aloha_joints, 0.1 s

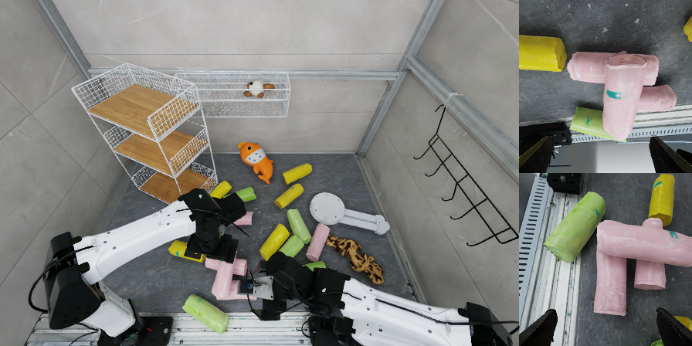R joints 63 55 29 -24 -13 -24, 87 -44 114, 8 67 -74, 99 0 11, 88. L joints -51 98 83 -82 4 -41, 167 77 154, -12 3 -99, -17 -99 -1, 87. Camera -47 -54 801, 64 0 -77, 0 -100 0
[-0.894, 1.704, 1.453, -1.427, 0.074, -0.723, 0.99, 1.107, 0.960, 0.510, -0.411, -0.224, -0.426, 1.00]

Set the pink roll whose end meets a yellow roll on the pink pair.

[-0.894, 1.704, 1.453, -1.427, 0.074, -0.723, 1.00, 1.109, 0.951, 0.534, -0.420, -0.215, -0.413, 1.00]
